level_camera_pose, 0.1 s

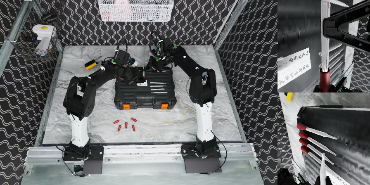R 50 813 596, -75 66 -1, 66 75 -1, 5. L 35 812 528, 77 63 7, 63 -77 1, 10. Camera 944, 1 88 48, 100 -2 0
R512703399425566499566575499005 L509703382577563507563423501010

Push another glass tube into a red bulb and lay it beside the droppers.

R511704397424565496565576498000 L508703384576564510565424500000
